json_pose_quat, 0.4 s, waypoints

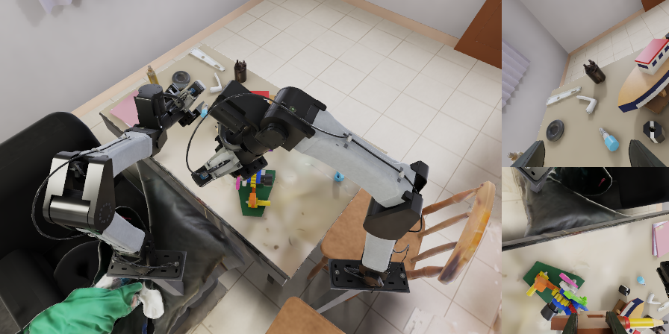R 153 75 311, 16 46 -87, 67 60 44, 23. L 451 212 219, 89 -38 -26, -46 -68 -57, 66. Camera -189 0 857, 53 3 -85, 5 -100 -1
{"right": {"position": [0.153, 0.075, 0.311], "rotation": [0.015, -0.368, -0.895, -0.252], "gripper": 0.023}, "left": {"position": [0.451, 0.212, 0.219], "rotation": [0.071, -0.690, 0.394, -0.602], "gripper": 0.066}}

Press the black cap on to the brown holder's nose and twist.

{"right": {"position": [0.153, 0.075, 0.310], "gripper": 0.000}, "left": {"position": [0.483, 0.202, 0.220], "rotation": [-0.026, -0.785, 0.302, -0.541], "gripper": 0.067}}
